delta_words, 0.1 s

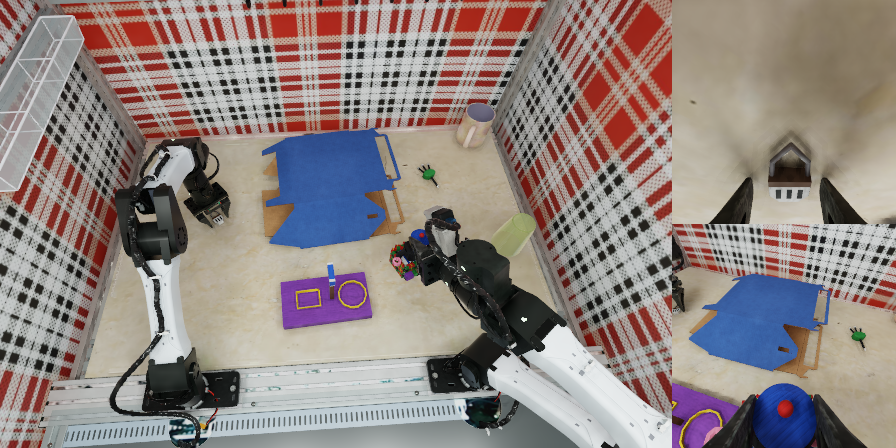R 173 640 352, -36 40 84, 91 -4 41, 41. L -331 860 534, 12 98 -14, 76 0 65, 49. Camera 874, 0 86 52, 100 0 0

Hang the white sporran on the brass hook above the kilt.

R right 0 tipaway 0 close 15 L right 1 down 2 near 1 tipaway 0 open 1
